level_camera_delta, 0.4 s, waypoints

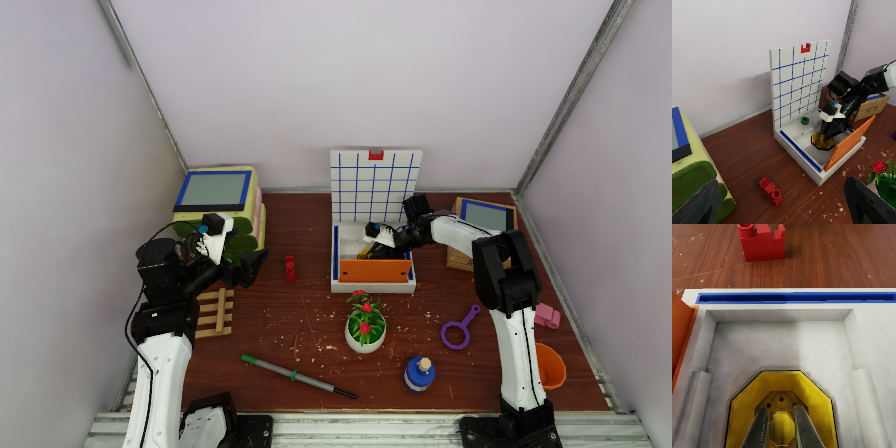R 92 833 558, -76 65 0, 1 1 100, 16. L -190 576 423, 59 21 78, 80 0 -60, 88. Camera 883, -1 78 63, 100 1 0

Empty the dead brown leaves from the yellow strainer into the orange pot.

R502514499499500500484 L500500500500500500501
